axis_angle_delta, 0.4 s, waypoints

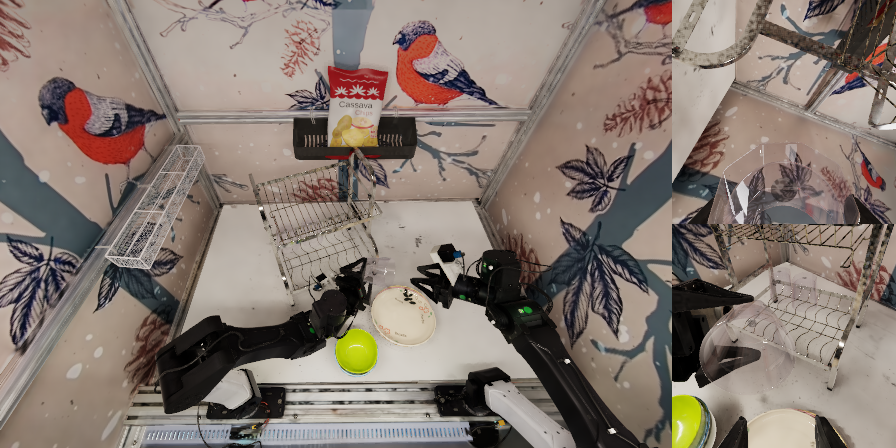R 240 -148 263, 50 78 -37, 81 -57 -11, 37. L 275 -18 228, 83 -55 -7, 25 25 94, 70. Camera -111 62 898, 64 0 -77, -1 -100 -1

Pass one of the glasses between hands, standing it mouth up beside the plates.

right position: -0.1 0.0 0.1; rotation: 0.91 -0.04 0.41 0.3; gripper: 3.8
left position: -1.4 -1.5 -0.4; rotation: -0.21 0.13 -0.97 6.3; gripper: 2.8
